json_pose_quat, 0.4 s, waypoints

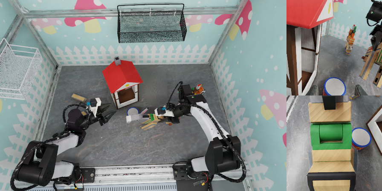R 242 -138 167, -3 74 -67, 98 15 12, 31. L 296 110 183, 49 -87 -4, -85 -48 20, 48. Camera -105 -27 986, 51 -3 -86, -3 -100 2
{"right": {"position": [0.242, -0.138, 0.167], "rotation": [0.268, -0.577, -0.708, -0.307], "gripper": 0.031}, "left": {"position": [0.296, 0.110, 0.183], "rotation": [0.411, 0.654, -0.299, 0.560], "gripper": 0.048}}

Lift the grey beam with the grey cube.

{"right": {"position": [0.228, -0.147, 0.164], "rotation": [0.251, -0.589, -0.713, -0.285], "gripper": 0.000}, "left": {"position": [0.339, 0.148, 0.151], "rotation": [0.376, 0.772, -0.147, 0.490], "gripper": 0.051}}
